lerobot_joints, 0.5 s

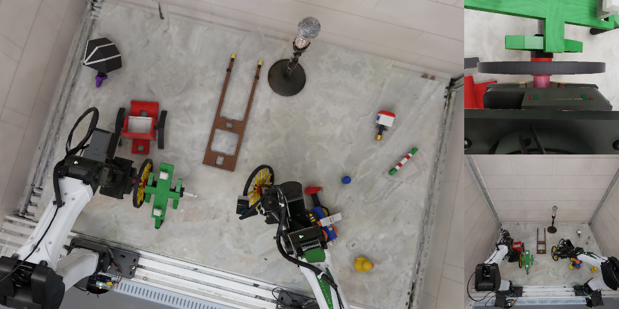R joints 30 85 46 -17 -13 -70, 295 -94 84, 36 46 -81, -88 -12 -46, 26. L joints 1 82 53 -60 15 -91, 234 265 89, 2 -26 -97, -100 -1 -2, 20. Camera 236 -15 1139, 13 3 -99, 24 -97 0
{"right_j1.pos": 29.5, "right_j2.pos": 85.2, "right_j3.pos": 46.1, "right_j4.pos": -16.9, "right_j5.pos": -12.8, "right_j6.pos": -69.9, "right_grip.pos": 29, "left_j1.pos": 0.9, "left_j2.pos": 82.1, "left_j3.pos": 53.4, "left_j4.pos": -60.0, "left_j5.pos": 14.9, "left_j6.pos": -90.7, "left_grip.pos": 22}

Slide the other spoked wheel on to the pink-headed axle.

{"right_j1.pos": 41.3, "right_j2.pos": 94.6, "right_j3.pos": 29.4, "right_j4.pos": 35.4, "right_j5.pos": -29.2, "right_j6.pos": -49.6, "right_grip.pos": 15, "left_j1.pos": 0.9, "left_j2.pos": 82.1, "left_j3.pos": 53.4, "left_j4.pos": -60.0, "left_j5.pos": 14.9, "left_j6.pos": -90.7, "left_grip.pos": 7}
